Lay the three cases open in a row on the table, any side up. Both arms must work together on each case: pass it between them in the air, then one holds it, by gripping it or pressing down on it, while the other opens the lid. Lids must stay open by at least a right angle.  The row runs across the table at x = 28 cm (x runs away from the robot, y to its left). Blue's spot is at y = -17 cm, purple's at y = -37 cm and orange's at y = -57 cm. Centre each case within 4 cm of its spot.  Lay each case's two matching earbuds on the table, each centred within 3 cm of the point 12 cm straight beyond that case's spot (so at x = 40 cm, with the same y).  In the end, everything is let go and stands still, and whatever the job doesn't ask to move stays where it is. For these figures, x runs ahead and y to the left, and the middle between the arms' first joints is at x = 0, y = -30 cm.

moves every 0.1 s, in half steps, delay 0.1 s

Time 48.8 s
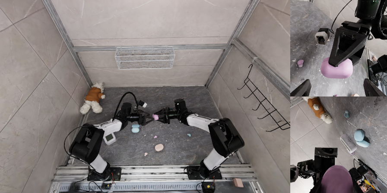C551 R515683352405529509520581445041 L509681349595528515529443423081

R499488503 L501494502
R500490504 L501494502
R501494502 L501494502
R501496502 L501494502
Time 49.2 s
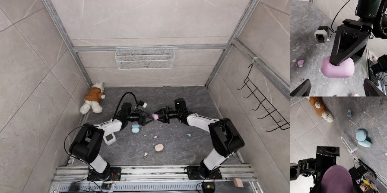C551 R514682352405529509520582447041 L509681349595528515529443423081

L501494502
L501496502
hold
hold
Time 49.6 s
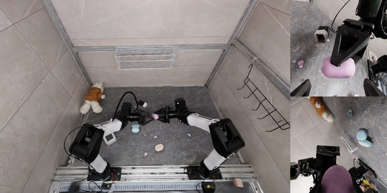C551 R514681352405529508520582447041 L509681350595528515529443423081

hold
hold
L505498502
L510498502
L525502506501500497500
